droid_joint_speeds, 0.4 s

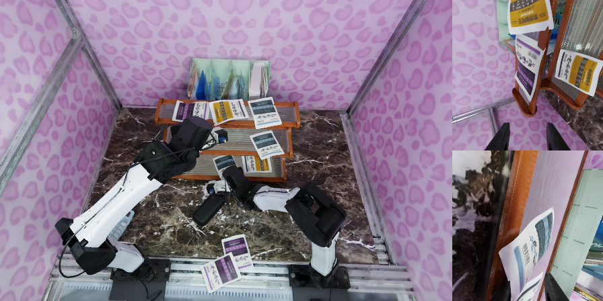R joints 48 110 55 14 23 -74, 365 2 50, 74 25 -62, 57 24 78, 34. L joints -44 85 98 -56 -44 57, 348 141 364, 85 15 -51, -50 -9 -86, 36. Camera -97 1 973, 52 2 -85, 4 -100 -1

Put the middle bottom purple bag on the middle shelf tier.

[0.29, -0.62, -0.26, -0.46, 0.23, 0.21, 0.63, 0.00, 0.00, 0.00, 0.00, 0.00, 0.00, 0.60]
